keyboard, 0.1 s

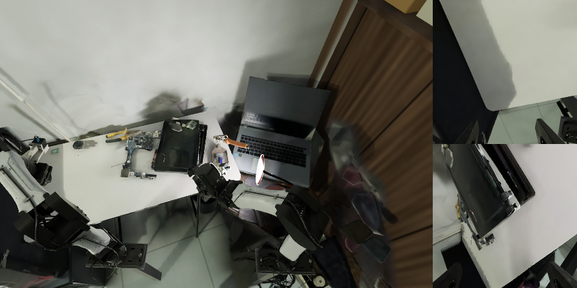R -71 850 418, -52 65 56, 43 76 -49, 91. L -589 720 352, -22 96 19, 97 23 -2, 60. Camera 948, 1 82 57, 100 -1 0

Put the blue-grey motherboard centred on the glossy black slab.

R> a1 r7 s7 i1 j1 L> x1
